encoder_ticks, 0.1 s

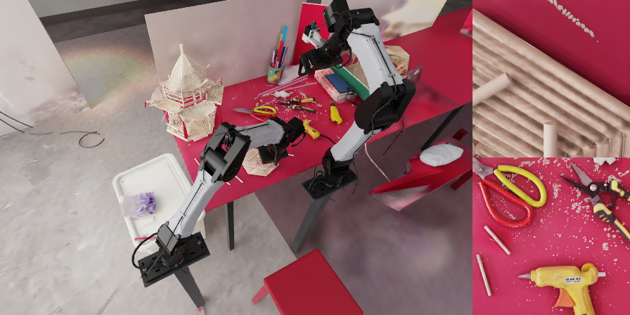R joints -13 77 98 -83 -7 -12, 281 -354 317, 50 1 -87, 1 -100 -1, 95. L joints -74 136 111 -56 -20 -63, 192 -149 24, 36 -4 -93, -17 -98 -3, 4. Camera -323 254 836, 56 -28 -78, -46 -89 0
1901,2920,3168,1108,1972,1917,95,1206,3600,3314,1406,1826,1337,4

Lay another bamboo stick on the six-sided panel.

1901,2920,3168,1108,1972,1917,95,1204,3596,3314,1407,1824,1335,0
